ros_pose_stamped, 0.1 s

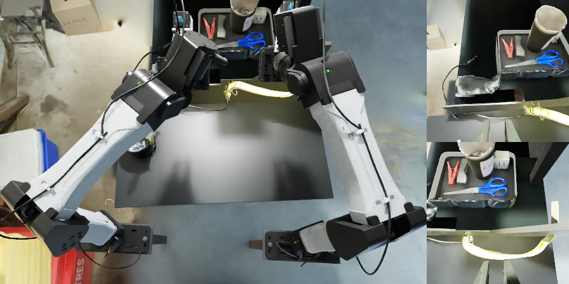R 392 -132 307, 65 7 -76, 9 -100 -2, 16. L 381 60 303, 78 -2 -63, 1 -100 5, 16. Camera 0 -5 876, 32 0 -95, 5 -100 1
right_pose: {position: {x: 0.3923, y: -0.1324, z: 0.3067}, orientation: {x: -0.937, y: -0.038, z: -0.345, w: 0.026}}
right_gripper: {position: 0.0156}
left_pose: {position: {x: 0.3808, y: 0.0605, z: 0.3035}, orientation: {x: 0.902, y: 0.016, z: 0.431, w: 0.019}}
left_gripper: {position: 0.0161}

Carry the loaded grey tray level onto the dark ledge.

right_pose: {position: {x: 0.3897, y: -0.1327, z: 0.3027}, orientation: {x: -0.940, y: -0.030, z: -0.340, w: 0.017}}
right_gripper: {position: 0.0164}
left_pose: {position: {x: 0.3686, y: 0.0690, z: 0.3023}, orientation: {x: 0.900, y: 0.026, z: 0.434, w: 0.001}}
left_gripper: {position: 0.0156}
